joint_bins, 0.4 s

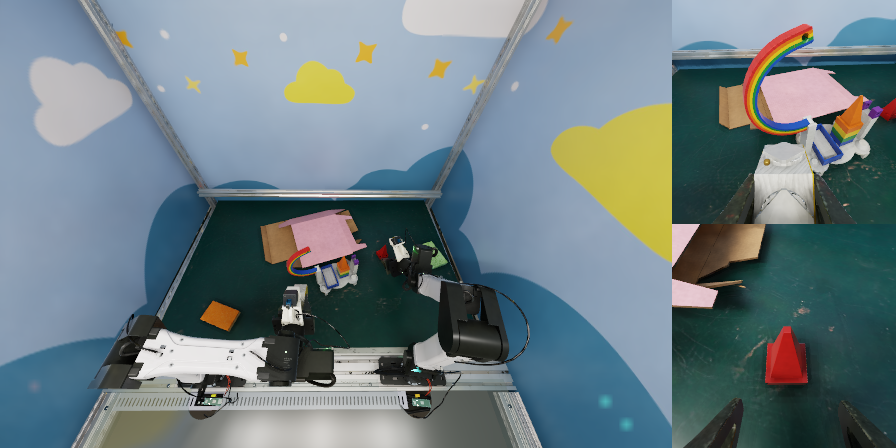R joints -8 92 33 16 -24 -21, 380 -296 49, 73 30 -62, 39 -92 1, 64. L joints -91 90 66 -68 -72 -92, 158 40 209, 95 0 -31, 0 -100 0, 38. Camera -52 -56 800, 63 -2 -78, -1 -100 2

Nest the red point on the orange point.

128 128 128 128 128 128 180 128 128 128 128 128 128 0
